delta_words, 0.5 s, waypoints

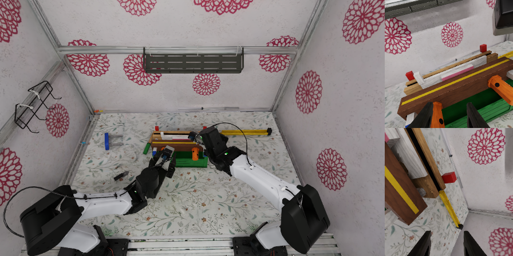R 92 672 494, 7 57 82, 37 -78 51, 42. L -102 687 435, 30 12 95, 91 26 -32, 44. Camera 881, -1 77 64, 100 1 0

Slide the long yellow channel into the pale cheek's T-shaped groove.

R right 50 down 20 away 20 tipnear 15 ccw 9 tipright 7 open 1 L right 18 away 14 tipnear 4 cw 6 tipleft 3 open 1
